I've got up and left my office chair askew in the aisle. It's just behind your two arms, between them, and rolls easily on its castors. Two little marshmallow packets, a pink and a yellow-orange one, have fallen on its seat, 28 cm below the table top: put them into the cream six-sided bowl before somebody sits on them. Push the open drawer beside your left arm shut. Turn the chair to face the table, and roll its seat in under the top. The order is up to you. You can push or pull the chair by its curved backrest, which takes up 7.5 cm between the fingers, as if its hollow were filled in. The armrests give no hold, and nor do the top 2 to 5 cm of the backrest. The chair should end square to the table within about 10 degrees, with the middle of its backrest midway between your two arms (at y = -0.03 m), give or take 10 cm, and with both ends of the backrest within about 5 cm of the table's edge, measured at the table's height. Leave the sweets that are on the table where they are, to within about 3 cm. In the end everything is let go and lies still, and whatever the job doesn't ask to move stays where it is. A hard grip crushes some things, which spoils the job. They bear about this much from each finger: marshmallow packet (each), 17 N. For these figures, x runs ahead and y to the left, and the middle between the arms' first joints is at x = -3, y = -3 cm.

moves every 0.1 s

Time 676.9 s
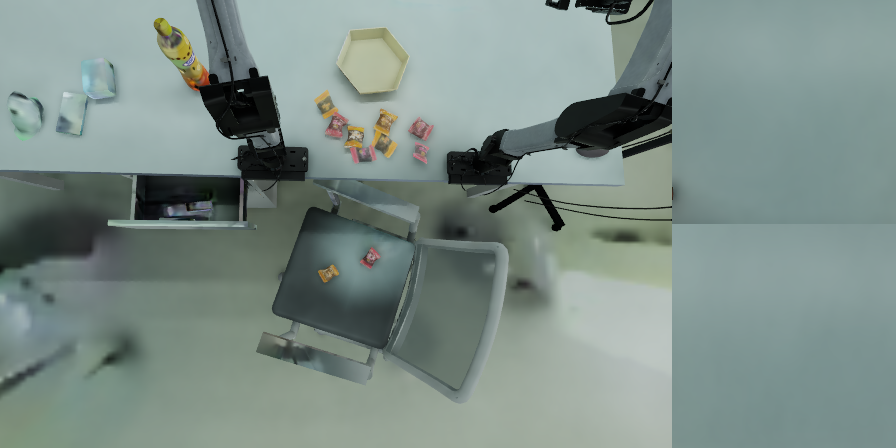C583 R638637384498589545600503499094 L462635385500588547600500500095

R485501501500494500500 L486501497500496500500
R470502501499489499500 L471502494499491500500
R458503501499485499500 L460503491499488500500
R470502499499489499500 L473502494499492500500
R472502496499491499500 L476503492499493500500
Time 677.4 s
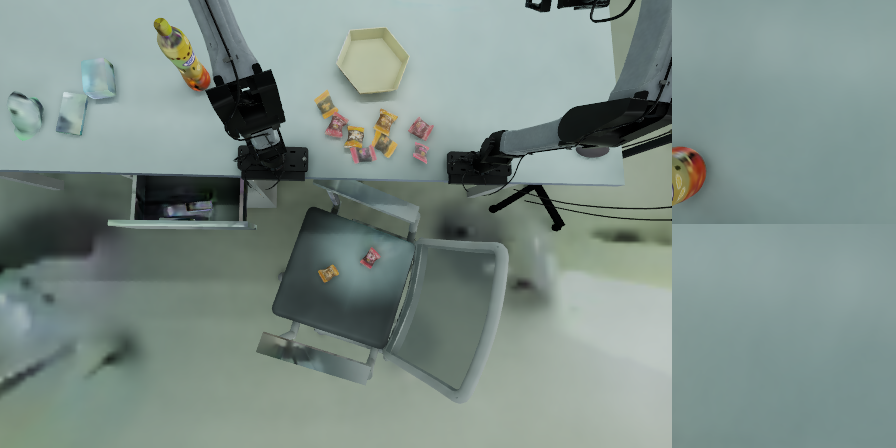C583 R626638385491590543599503515094 L450635383492588547599502514095

R468502494499490499500 L472504490499492499500
R459503493499486498500 L463505486499489499500
R458502489499485498500 L462505482499488499500
R460501487500486498500 L465505482498490499500
R461501485500486498500 L466505481499490499500
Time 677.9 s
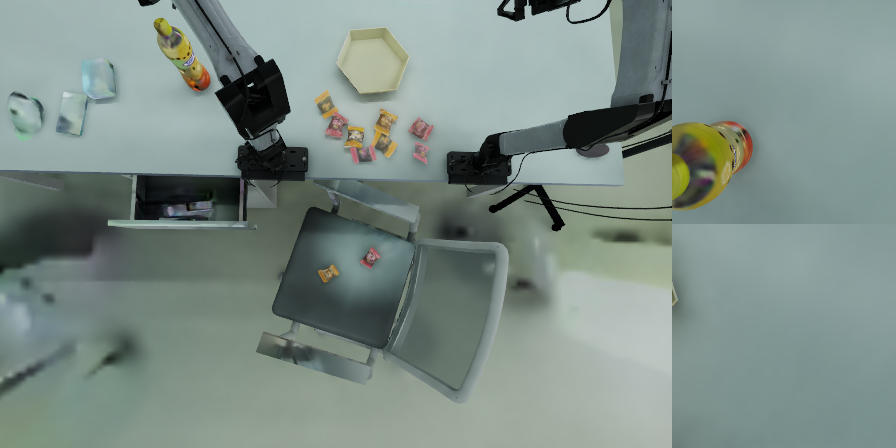C583 R608640382484591538593501537094 L435637376483589543595503532095

R462502482500486498500 L467504478499490499500
R464501480500486498500 L468504476499489499500
R465501479500486498500 L470504475499490498500
R466500476501486498500 L472505474499490498500
R468501474501486498500 L473505471499490498500
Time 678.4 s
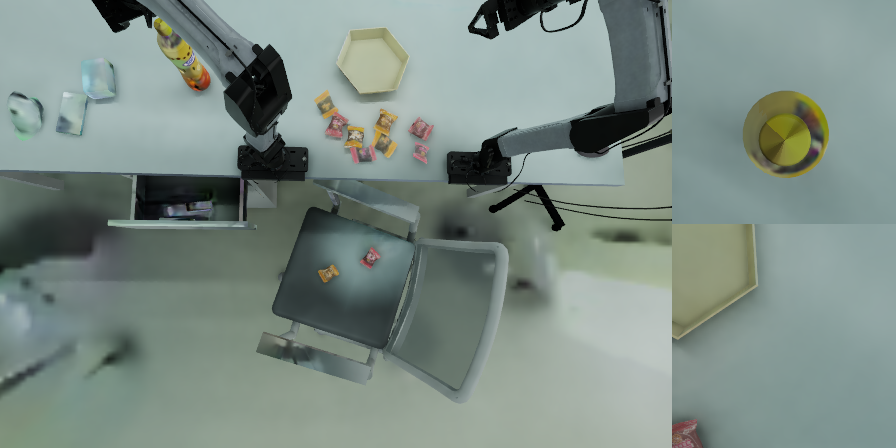C583 R591641374477592533581499558094 L420637365475589538587504550095

R470502473501486498500 L475505470500490498500
R472501472501486498500 L477506469500489497500
R473501471501486498500 L478507468500489497500
R474501470501486498500 L479506468500490497500
R476501468501486498500 L481507467500490496500
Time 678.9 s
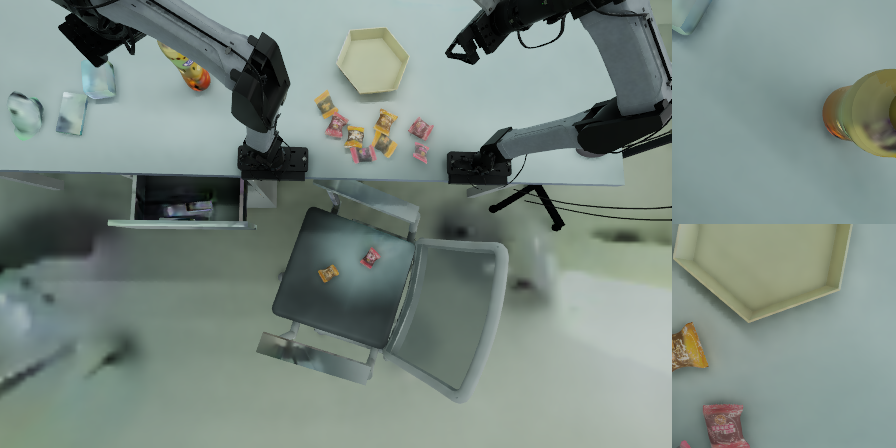C583 R577642362472592527564497576094 L408639350468589531575504566095

R478501467501486499500 L482508466500489496500
R480501466502487499500 L484508466500489496500
R482501465502487499500 L486509465500489495500
R482500465502486499500 L488510464501489495500
R484500466502487499500 L489511464501489494500
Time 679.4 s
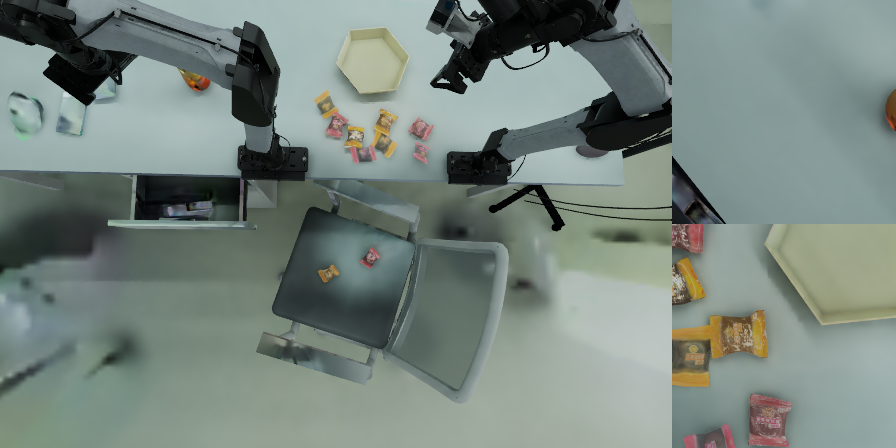C583 R566643346468593520544496590094 L400641334465591524561503579095

R485500465502486499500 L491512464502489494500
R486500464503486499500 L492513464502489493500
R486501464503486499500 L493514464502489493500
R488501464503486499500 L496515464503489492500
R488502463502487499500 L497515464504489492500
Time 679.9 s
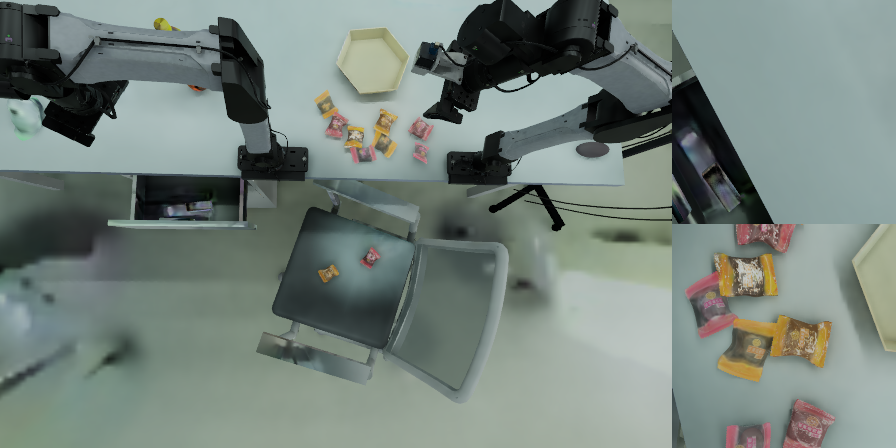C583 R560643330464592514521493598094 L395646316467593517544499590095

R488502463502487499500 L499515464504489492500
R489502462503487499500 L501516466505489492500
R490501462503487499500 L503516467505489492500
R490500461503486500500 L504517467506489492500
R493498476502492501500 L504513480505493494500
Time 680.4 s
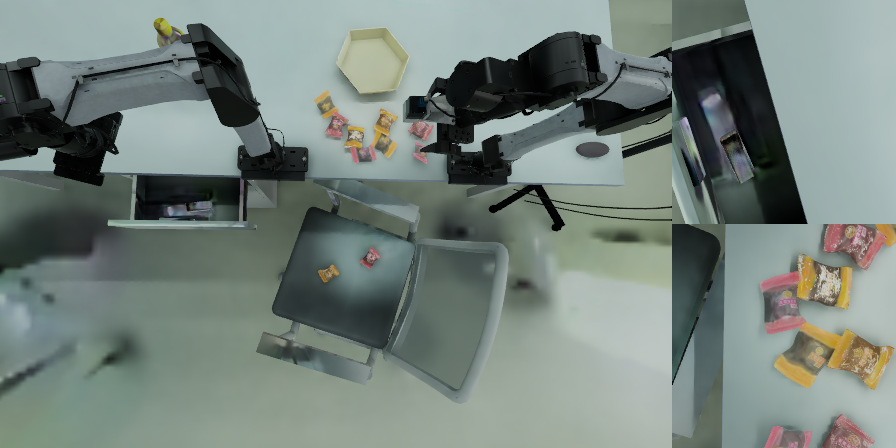C583 R556645312464593508497491600094 L394652300471595514526494596095

R493496475502492502500 L505514482506493493460
R494494470502491503500 L506514481506492493460
R493494460502487502500 L507518473507490492460
R494494469502491502500 L507515479506492493460
R495495471502492503500 L507515482507492493460
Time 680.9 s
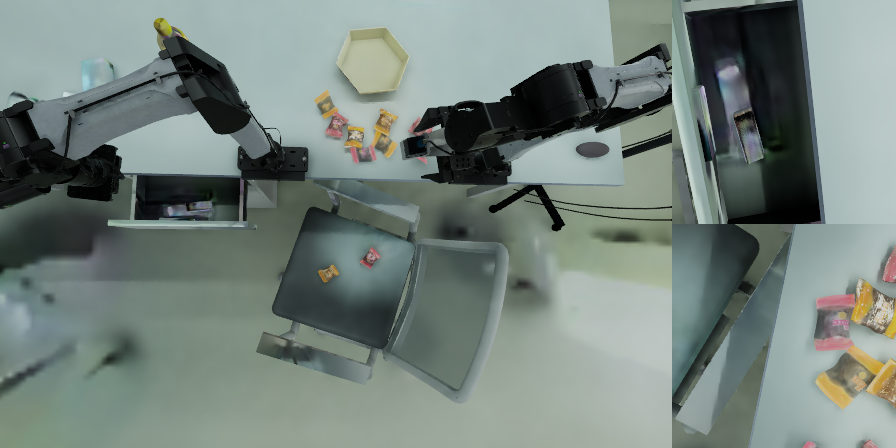C583 R554645298463593503481489598094 L394658289476596514513489599018

R496495468502491503500 L508515482508492493474
R497494460502489503500 L510518476508490492491
R496495468501492503500 L509515481507492493500
R497495469501492503500 L509514484508492494500
R499495467501492503500 L509515484508492494500
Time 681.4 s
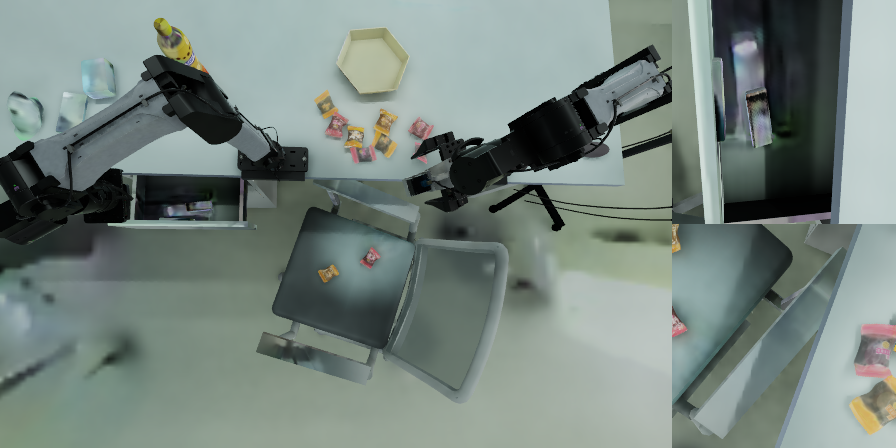C583 R555646283462593498466488593094 L397665279481597516499483599000

R500494459501489503500 L511518479509490493500
R499495467501492503500 L510515484508492494500
R500496468501493503500 L510515486509492494500
R501496466501493504500 L511515486509491495500
R503495459500491504500 L512518483510489494500
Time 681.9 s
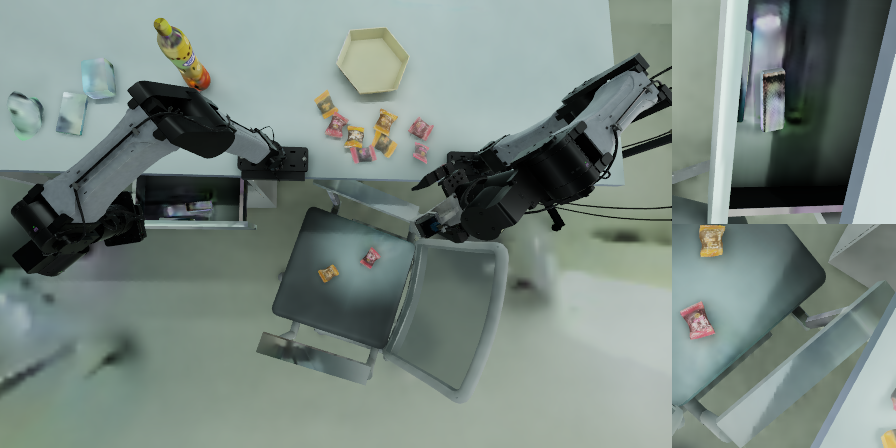C583 R556646267462592493451486586094 L400672269486597521486477596000

R501495467500493504500 L511515487509491494500
R502496468500494504500 L511516488509491494500
R503496466500494504500 L512516488510490494500
R505497459500492504500 L514518485511488494500
R503497467500494503500 L512514488509490495500
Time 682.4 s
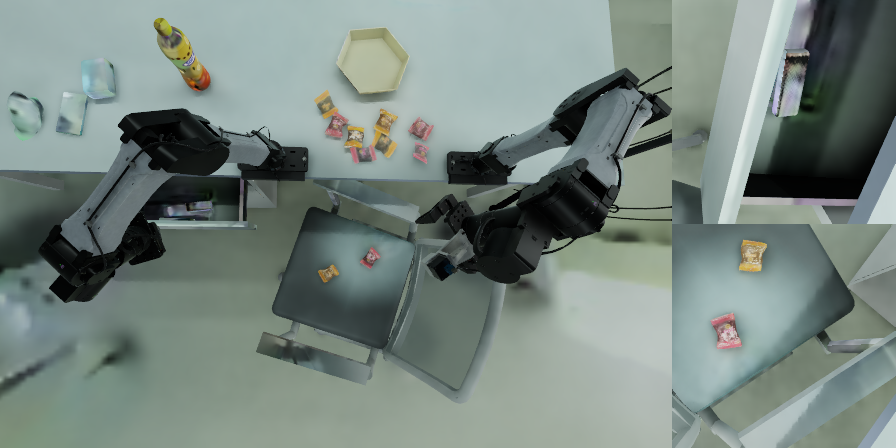C583 R560647252461591488440485579094 L406681262491596528472471592000

R504498468500494503500 L512514490510490495500
R506497466499494503500 L513514491510490495500
R509498459499493504500 L516518488511488494500
R507498466499495503500 L514515491510490495500
R508500468499495503500 L514515492511490495500
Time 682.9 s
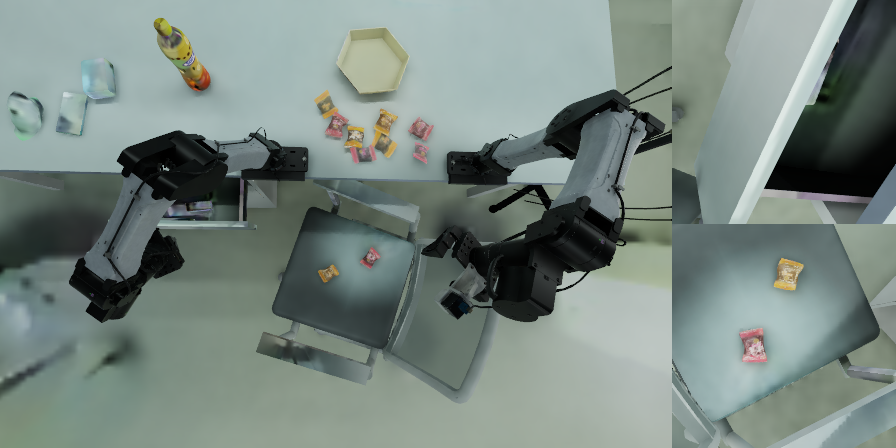C583 R564648237462591483432485571094 L411689255493594534460466585000

R510500467499495504500 L514516493511490496500
R514500461499493504500 L517519492512488495500
R511499467499495503500 L515516495511489496500
R512501469499495503500 L515516497512490496500
R514501469499495503500 L515517498513490496500
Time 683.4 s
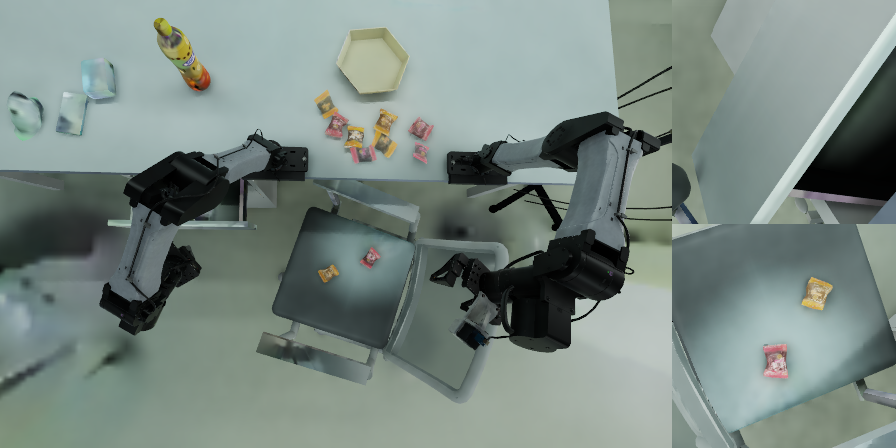C583 R570650224463590479425484564094 L417697250493591542449461577000

R519502464499494504500 L518521498514489495500
R515501469499495503500 L515517499513490496500
R516502471499496503500 L515516501513490496500
R518502471499496503500 L514517502513490497500
R523503466498494503500 L516521503515489497500
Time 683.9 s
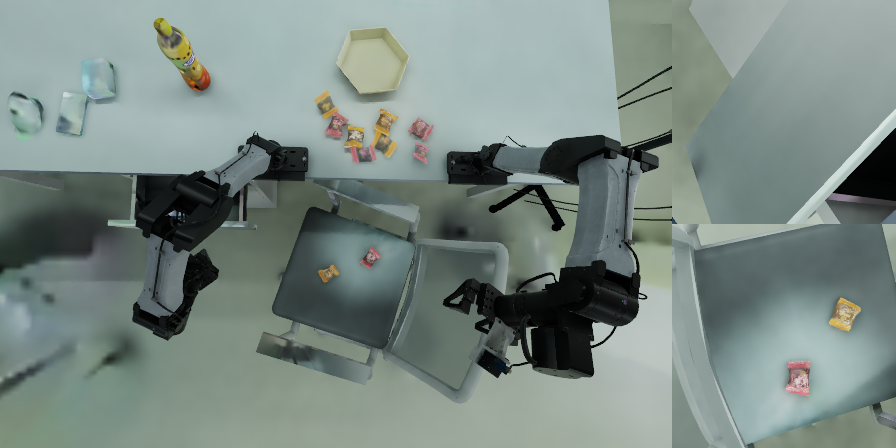C583 R579653212464590475419483556094 L424707248493586551440455566000

R520503471498495503500 L514518504514490497500
R520504473499495503500 L511520508515492498500
R521503473498496503500 L508521512516493499500
R525503470498495503500 L507525515517493499500
R522504475498496503500 L507520513516494499500
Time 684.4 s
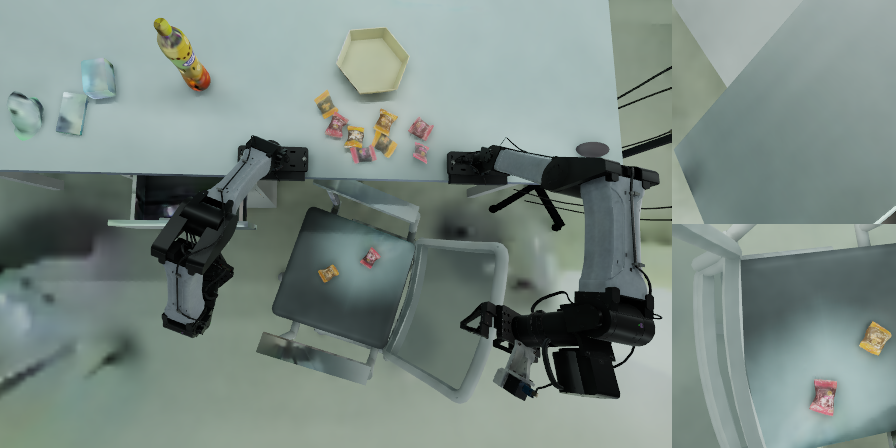C583 R590656201466589470414482547094 L429719249491578562433449554000

R519504479499497503500 L504517515515495500500
R515503483499498503500 L502512516514497501500
R514501484498498503500 L500510516513497502500
R513501486498498502500 L501508515512497502500
R511501488 L501506514511497501500
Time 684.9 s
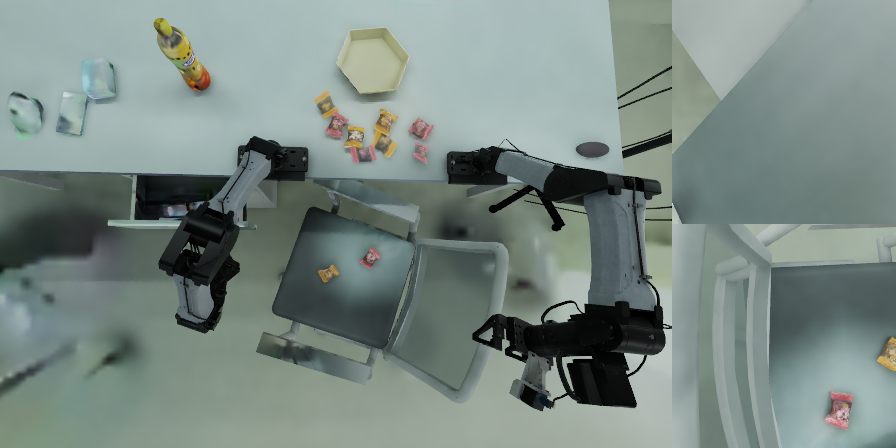C583 R598658195467588467411482542094 L430726252489572568432444548000

R508501489499500502500 L501503514511498501500
R507501490 L501502514511498501500
R506500491499500502500 L502501514511498500500
R506500492 L502501514511498500500
R506500493499499502500 L502501513510498500500
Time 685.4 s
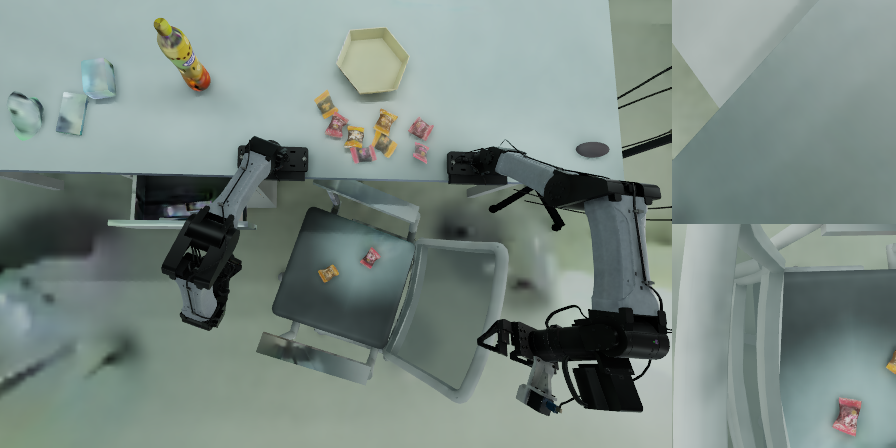C583 R601659192467588466410482540094 L430730254488569571432442545000

R505500493 L501499512510498500500
R503500495 L501497511509498500500
R500500496 L501495510508498500500
R499500497 L501493509508498500500
R499500497 L501493509508498500500
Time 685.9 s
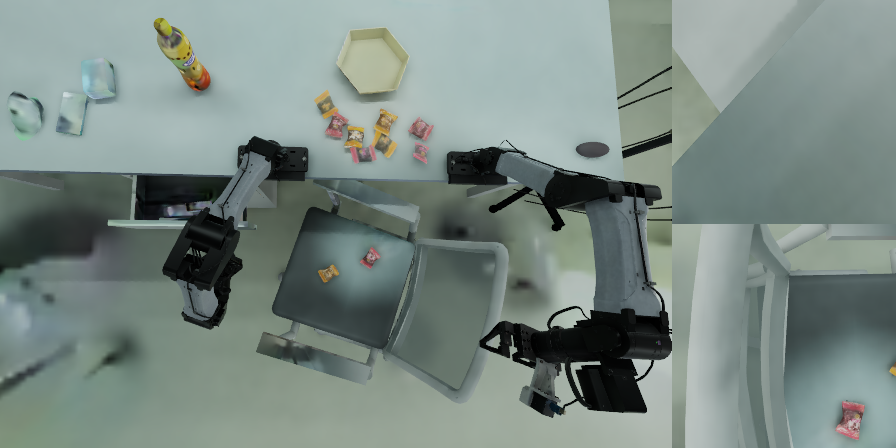C583 R602659191467588465410482540094 L430731254488568572432441544000

R499500497 L501493509508498500500
R500500497 L501493509508498500500
L502492508507498500500
L502492506505499499500
L501494504503500499500
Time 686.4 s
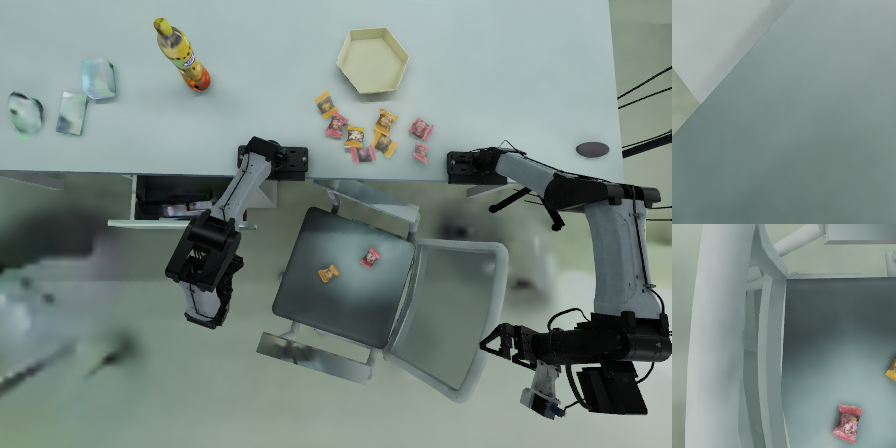C583 R602659190466587465410481540094 L430730256486564576432438539000

L501497502
hold
hold
hold
hold
R501507494 L500500504501501500500
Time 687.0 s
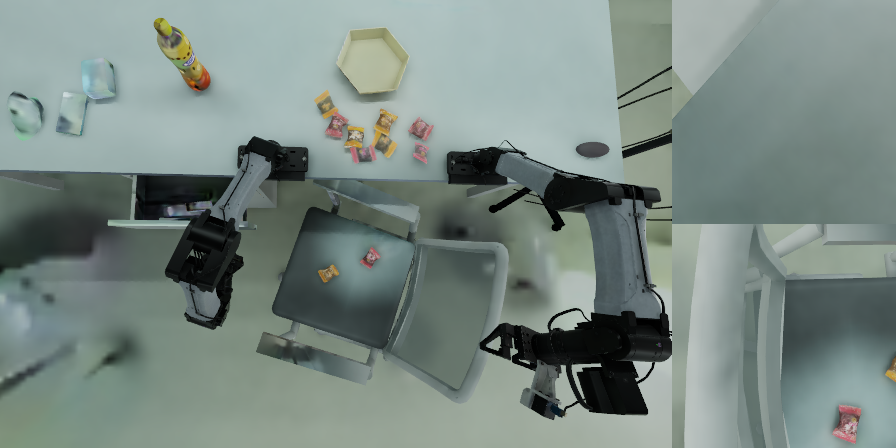C583 R602659190466587465411481540094 L430729257486563577432438538000

R501513487498500500500 L500500509503501500500
R502521484 L500500514504502499500
R503525483 L501500518506502499500
R503527483 L501500520506502499500
R502528483 L500500521506502499500
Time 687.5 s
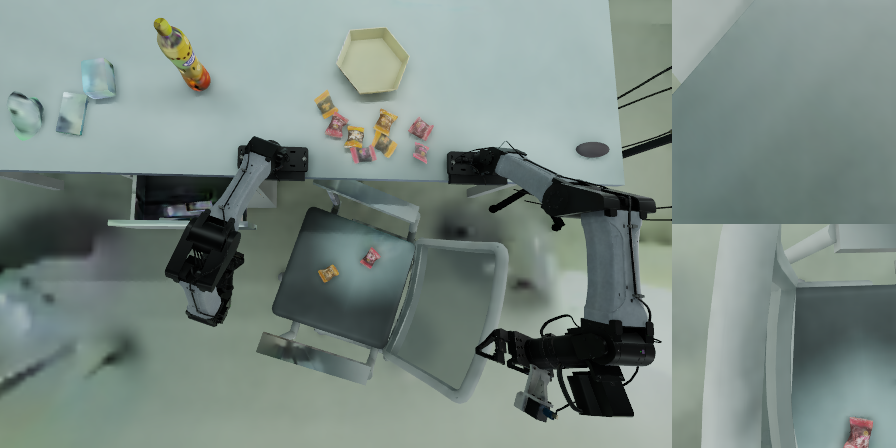C583 R603665185466587464410481540094 L431729260487560579432437537000

R501529483 L499500522507503499500
R500529485 L499500522507503499500
R499528485 L499499525508503499500
R498529485 L500499529509503498500
R497529486 L501499535511503499500
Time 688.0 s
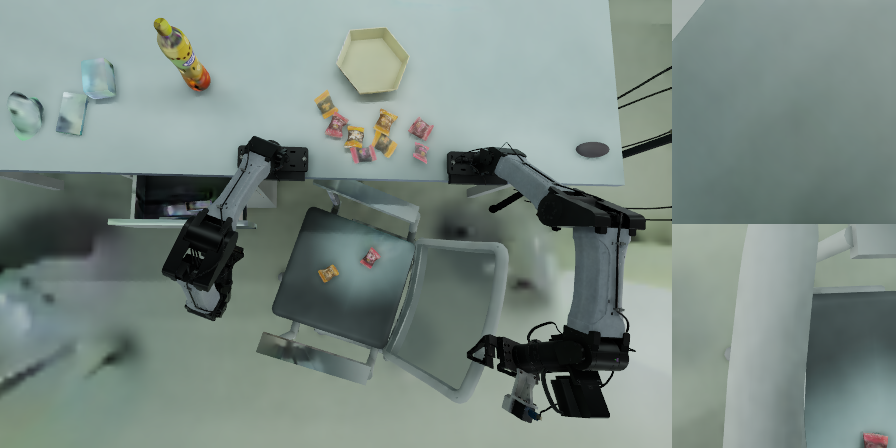C583 R603675179466587464410482541094 L431729265489555582432435534000

R495530487 L501499542513503500500
R493530489501500500500 L500498546514504501500
R490530491 L500498548515504501500
R491527494502500500495 L500498547514504501500
R491523496502500500495 L501497546514503501500
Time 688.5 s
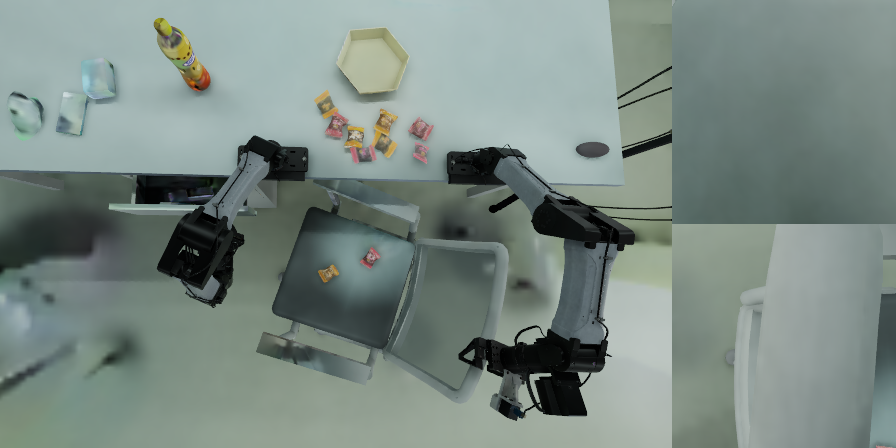C583 R602685175466587465411481541091 L431729276490546588435430530000

R492516498502500500477 L500497544514502501500
R493510499501499500480 L500497542514501501500
R494505500501499500470 L500496538512501501500
R495503500500499500479 L500496535511501501500
R495503501501499500477 L500496531510501500500
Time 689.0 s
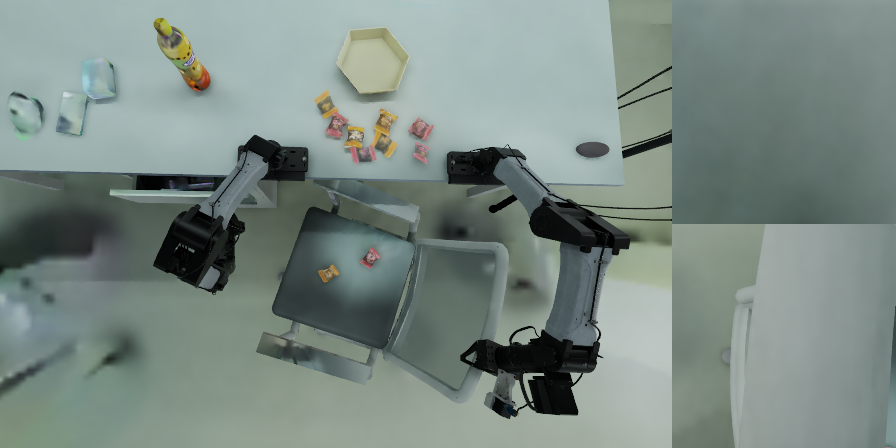C583 R601687175465587466411480541048 L431729286490538592438425524000

R497503500501499500487 L500496530510501500500
R499504500501498499493 L500496525509500499500
R502503499500498499492 L500496525508500499500
R502503499500499499493 L500496524507500499500
R503503499 L500496524506500499500
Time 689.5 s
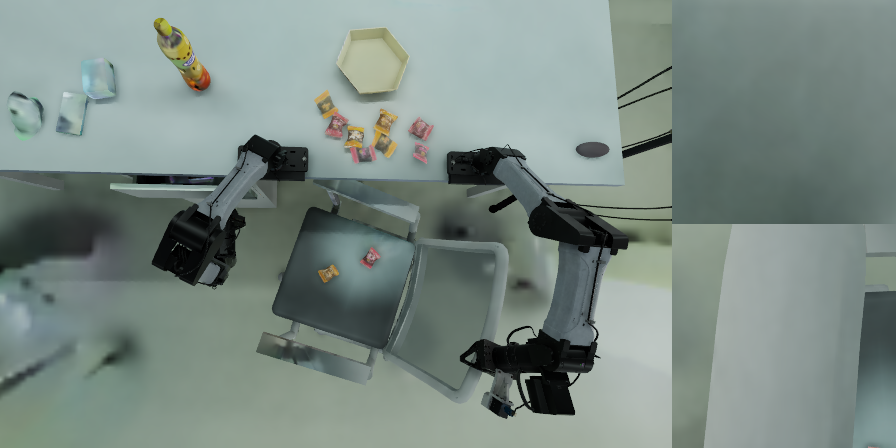C583 R599687176464587466411479541035 L431729291490534594439424521000

R502503499500499499465 L500496524506500499500
R502503499500499499465 L500495523505500499500
R502503499500499499466 L500495523504500499500
R502503499 L500495519504500499500
R502503499 L500495519504500499500
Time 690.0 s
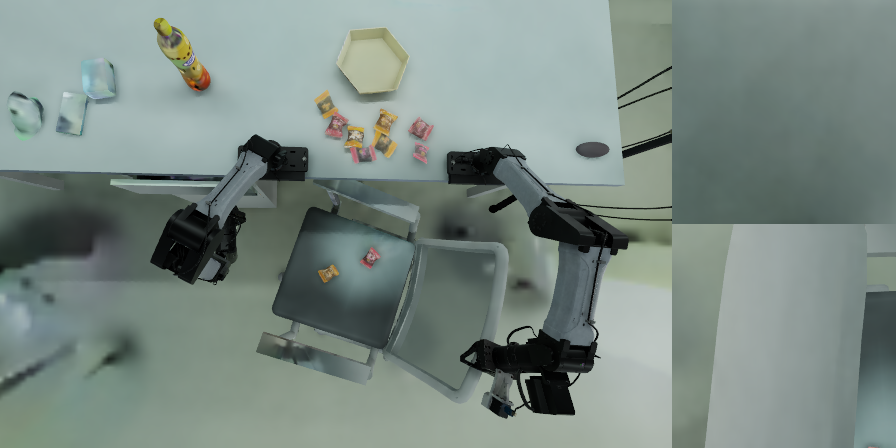C583 R599687176464587466411479541035 L431729293489532594439423520000

R502503499 L500495517504501498500
R502503499 L500495517504501498500
R501503500 L500495517504501498500
R501503500 L500495517504501498500
R502503499 L500495517504501498500
R502503499 L500495517504501498500
R502503499 L500495517504501498500
R502503499 L500495517504501498500
R502503499 L500495517504501498500
R502503499 L500495517504501498500
R502503499 L500495517504501498500
R502503499 L500495517504501498500
R494502504500505499490 L500491504495501499500
R487501509500511500490 L499486492487502499500
R486501511500513500490 L498479481479502499500
R483501513500515500490 L498474471475503498500
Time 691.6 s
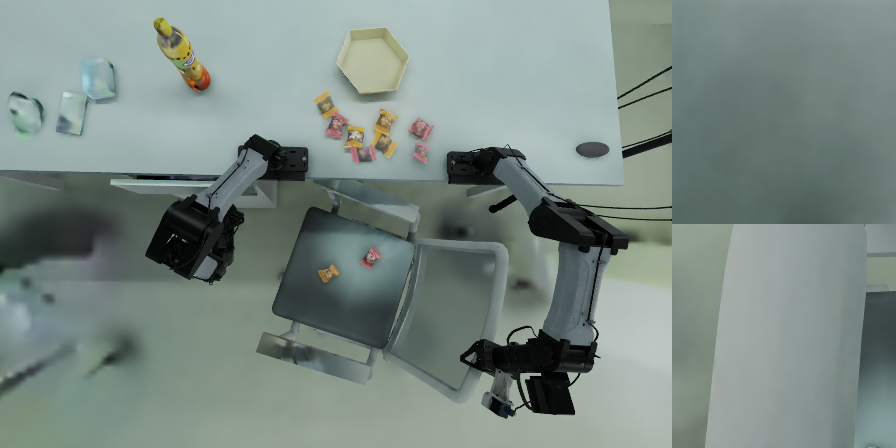C583 R599687176464587466411479541035 L430725291489543590440425528000

R480501516500517500490 L498471469471504499500
R477501518500520500490 L499470472471505498500
R474501521500522499490 L500466480471506498500
R472501523500524499490 L499464484471507498500
R471501524500525500490 L500461490472508499500
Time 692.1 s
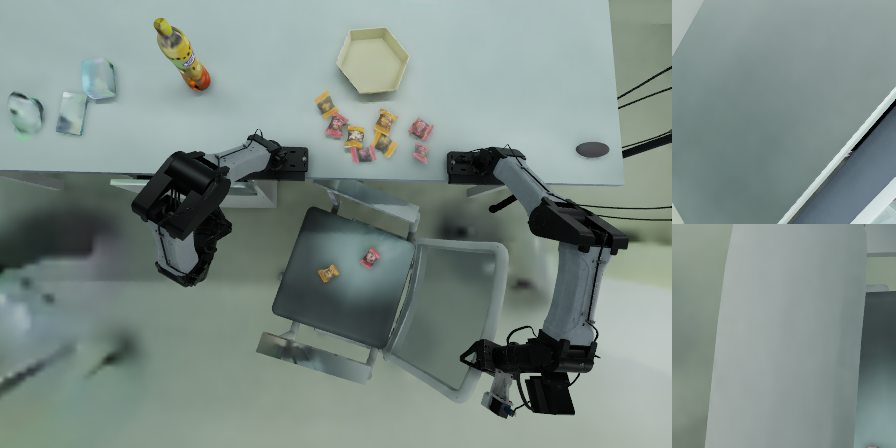C583 R599687176464587466411479541035 L428710282493572569445439557000

R470501524500525500490 L501460493472507500500
R471501524500525500490 L503473497480504499500
R471501525500525500490 L504472502481505499500
R471501526500525500490 L504471504480506500500
R471501526500525500490 L500465509476509502500
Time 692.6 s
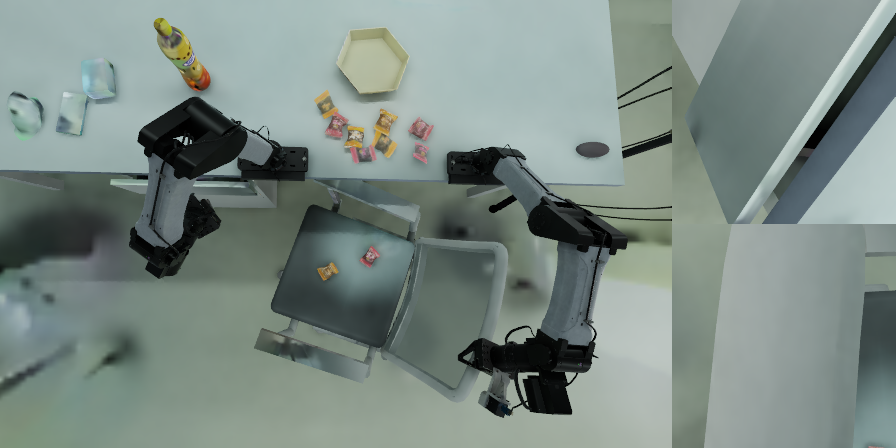C583 R597687176463587467412479543035 L427696282496588548453456576000

R472501527500526500490 L497462510474511505500
R472501527500526499490 L495466514476512506500
R472501528500526500490 L494472515478513506500
R473501529500526500490 L492476518480515506500
R473501529500527500490 L490477518481516508500
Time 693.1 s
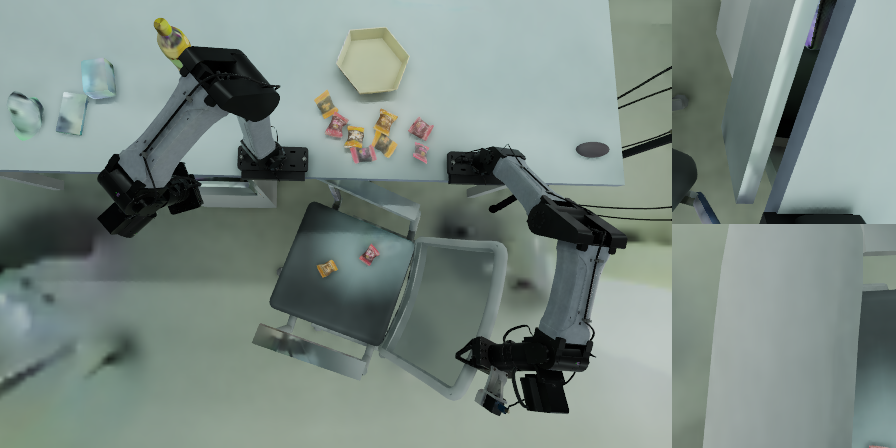C583 R596687177462587468414479546035 L424682291495597525476475594000

R474501529500527499490 L488478519482517509540
R474501529500527499490 L486478519483518511540
R475501530500527500490 L484478520484519512540
R476501530500528500490 L482477521485519513521
R477501530500528500490 L481476522486519514513
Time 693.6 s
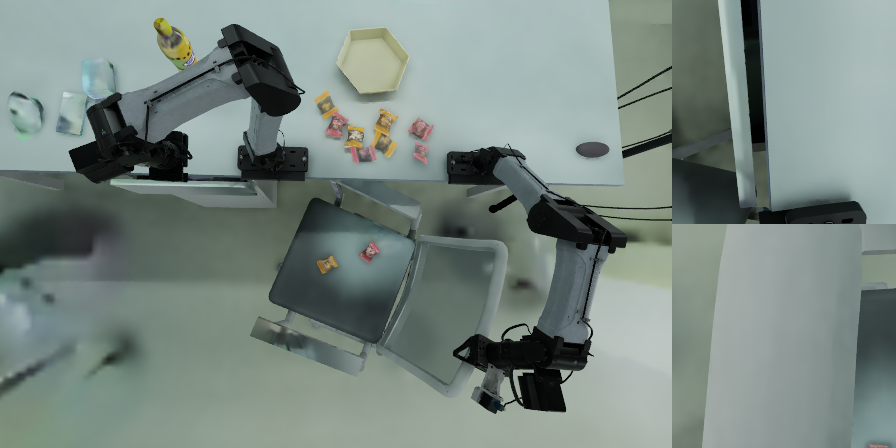C583 R594687179461587469415479549035 L421675304493599513507488599058

R477501529500528500490 L479475523487520516500
R478501529500528500490 L481475525489520517500
R478500529500528500490 L482475528491520517500
R479500528499528500490 L484475531492521517500
R480500528499528500490 L485475534493522518500
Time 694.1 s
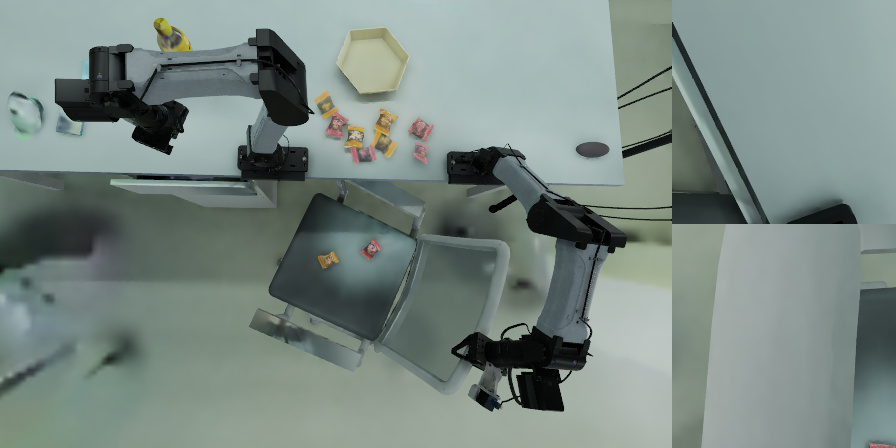C583 R593687180460587471417479552035 L419668318486599508540498592059

R481501528500527500490 L488476536495521518500
R481500528499527500490 L491476537497521518500
R482500527499526500490 L489480525498514516500
R483500527499526500490 L492480525500513515500
R484500527499526500490 L494480530501515515500
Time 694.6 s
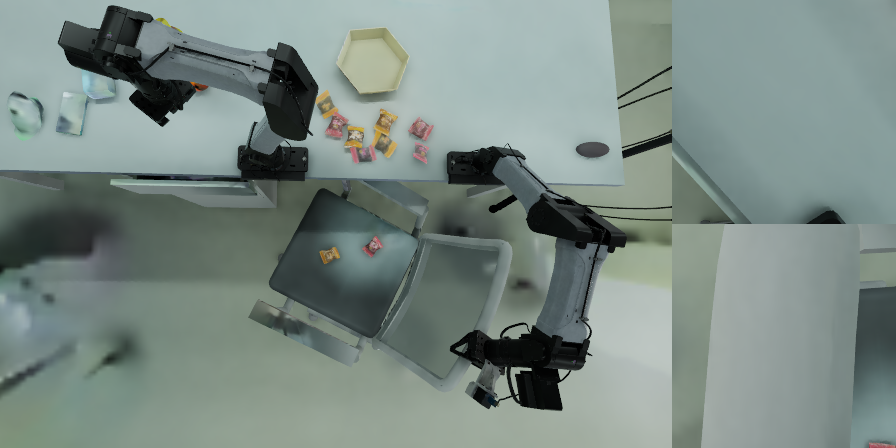C583 R592687181459587473420479556035 L422664331482598510564504577059

R484500526500525500490 L494481528501513515500
R485500526499525500490 L498480531502514515500
R485500526499525500490 L501480533503515515500
R486500525499524500490 L500481530504513514500
R486500525499524500490 L503481531506512513500
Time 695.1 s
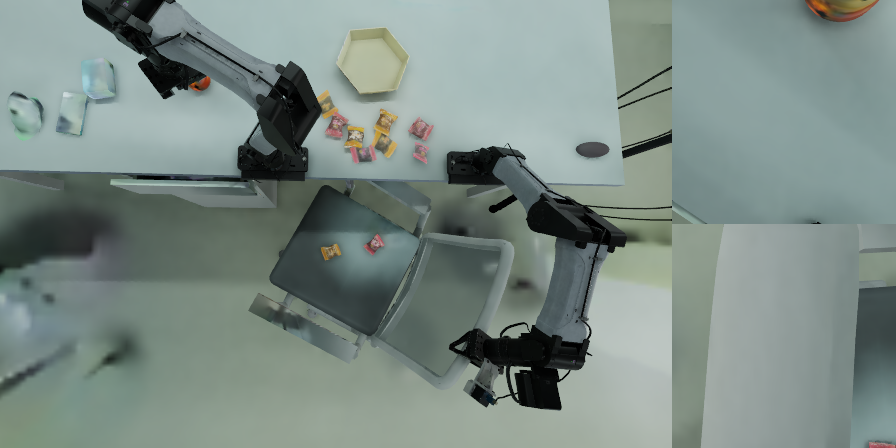C583 R591687182458587474421479558035 L428662343480597515582508557059

R487500525499524500490 L506482533507513512500
R487500525499524500490 L506482532507512512500
R487500525499525500490 L510483532508513511500
R488500525499525500490 L513483533508513510500
R488500525499525500490 L513483532509512510500
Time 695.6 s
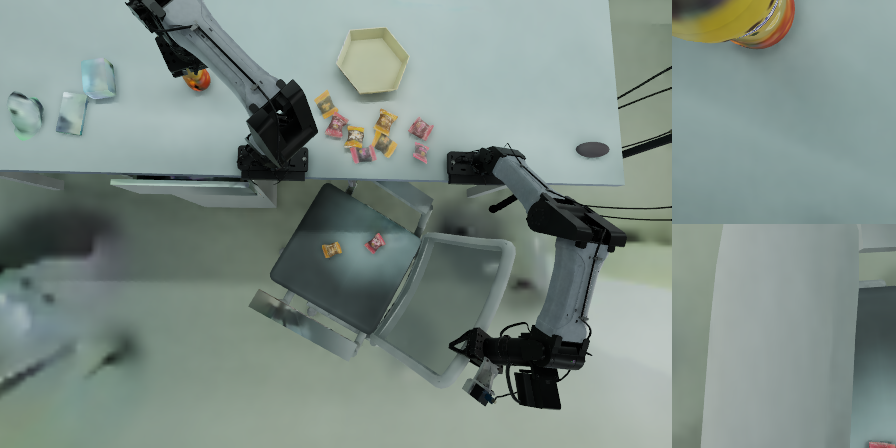C583 R591687183457587475423479560035 L437660354483596521593509536059

R488500525499525500490 L516484531509512509500
R488500525499525500490 L519484531510513508500
R489500525499525500490 L518485529510512507500
R490500523499523500490 L521485528510512506500
R492500521499521500490 L525486528511513505500
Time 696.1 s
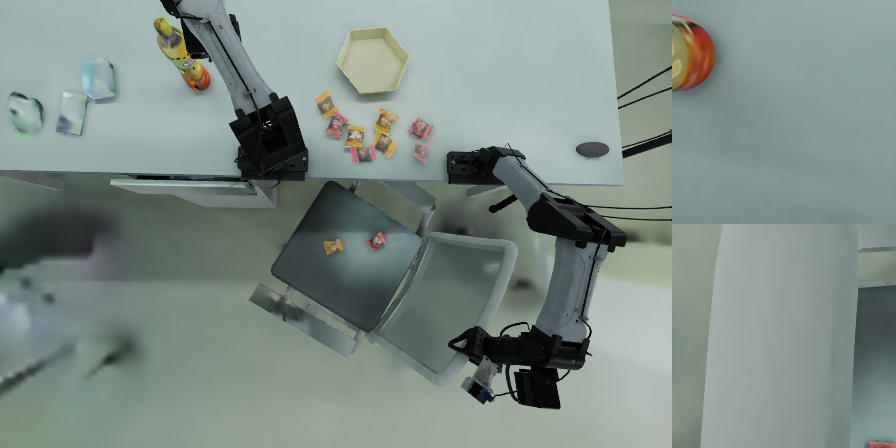C583 R591687184457587477424479562035 L449660362489596525599508513059

R493500520499520500490 L525486527511512505500
R494500518499518500490 L527487524511512504500
R496500517499517500490 L530488523511513503500
R496500516499516500490 L528488521510512502500
R497500515500515500490 L531490519510512502500
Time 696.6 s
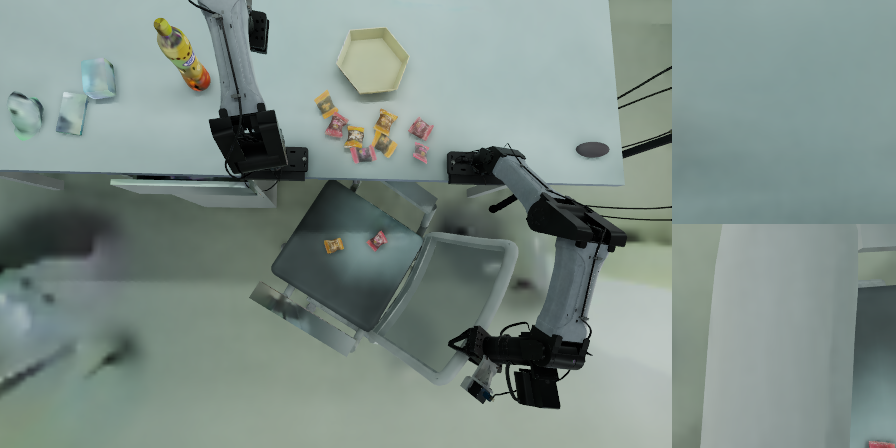C583 R591687184456587477425479563035 L464660366496596527599507489059

R498500514500514500490 L531491517510512501500
R498500514500513500490 L531491516509511501500
R497500514500513500490 L519491515509506501500
R497501513500512500490 L516492514509504500500
R498500512500512500490 L514493513509503500500
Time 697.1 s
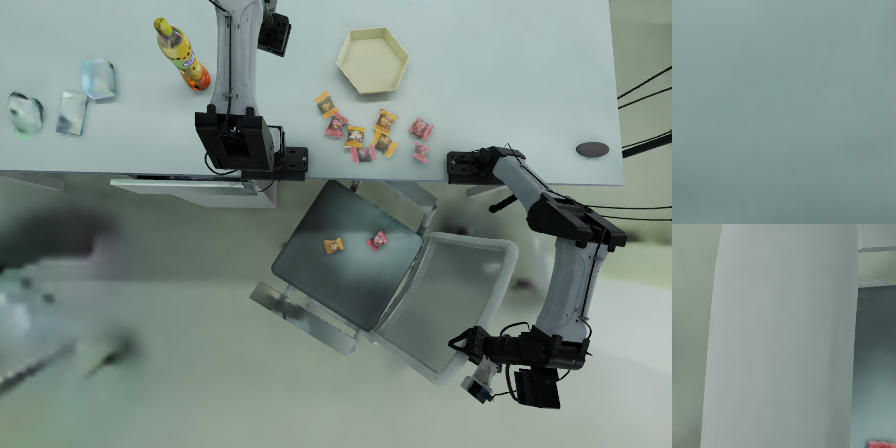C583 R591687184456587477425479563035 L475660366502596527596506472059

R498500512500511500490 L515493513509504500500
R498500512500511500490 L513493513509503500500
R499500511500511500490 L511494513509502500500
R499500511500511500490 L510494513508502500500
R499500511500510500490 L509494513508501500500
